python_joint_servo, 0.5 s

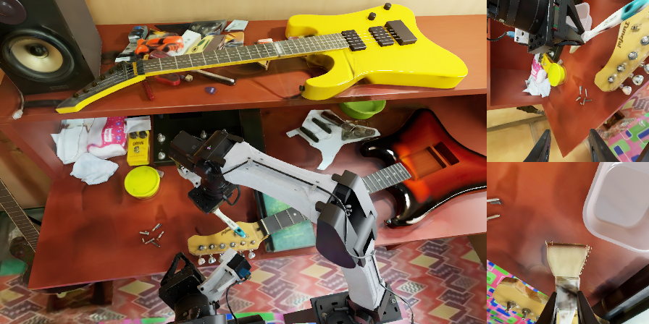R joints 46 123 107 -71 -4 10, 288 7 105, -1 9 -100, 59 -80 -7, 21. L joints -91 90 69 -81 -54 -33, 135 74 194, 81 11 -57, -49 -38 -78, 40. Camera 14 16 794, 48 -14 -87, -17 -98 6
right.servo_j([0.807, 2.143, 1.866, -1.241, -0.062, 0.175])
right.gripper.move(0.021)
left.servo_j([-1.582, 1.578, 1.196, -1.408, -0.946, -0.584])
left.gripper.move(0.040)

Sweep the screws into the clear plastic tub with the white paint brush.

right.servo_j([0.794, 2.182, 1.941, -1.363, -0.047, 0.530])
right.gripper.move(0.000)
left.servo_j([-1.615, 1.765, 1.280, -1.295, -1.087, -0.362])
